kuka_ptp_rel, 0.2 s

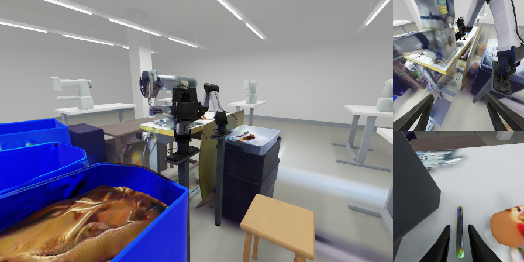R joints -39 131 75 16 -28 -22, 477 -516 13, 82 -6 -57, -9 -100 -2, 34. L joints -49 32 21 -11 15 6, 147 2 184, 39 -84 -38, -91 -43 0, 91. Camera -524 910 369, 53 -81 -26, -84 -55 0

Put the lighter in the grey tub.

R: PTP_REL {A1 0.02, A2 -0.03, A3 -0.05, A4 0.02, A5 0.04, A6 0.01}
R: GRIP(33.6)
L: GRIP(92.0)
